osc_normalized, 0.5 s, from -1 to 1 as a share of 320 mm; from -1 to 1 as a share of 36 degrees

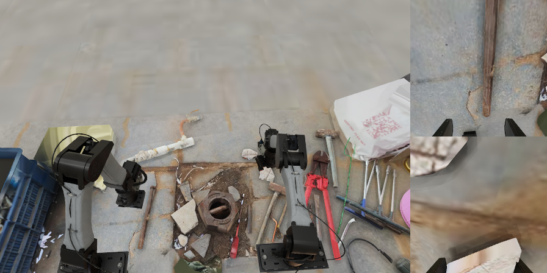R 459 -368 20, -2 0 -100, 19 -98 -1, 60. L 252 245 158, -1 0 -100, -14 -99 0, 49. Camera -112 -46 1201, 55 -2 -83, -5 -100 -1

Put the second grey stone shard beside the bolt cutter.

[0.006, -0.002, 0.011, -0.001, -0.013, 0.000, -0.68, 0.000, 0.000, 0.000, 0.000, 0.000, 0.000, -0.09]
